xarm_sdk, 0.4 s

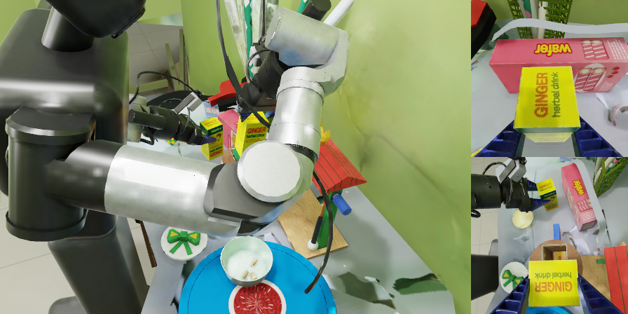R 341 63 351, -18 55 -81, 98 13 -14, 54. L 263 307 121, 78 33 -53, 38 -92 0, 47. Camera 169 -611 851, 14 73 -67, 98 -19 0
right.set_servo_cartesian([340.6, 63.3, 350.7, -170.4, -34.4, 91.9])
right.set_gripper_position(442)
left.set_servo_cartesian([263.1, 307.2, 121.1, 179.9, -58.0, 22.7])
left.set_gripper_position(386)

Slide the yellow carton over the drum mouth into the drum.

right.set_servo_cartesian([340.9, 64.1, 343.5, -170.4, -34.4, 91.8])
right.set_gripper_position(103)
left.set_servo_cartesian([262.8, 307.1, 121.0, 180.0, -58.0, 22.7])
left.set_gripper_position(11)
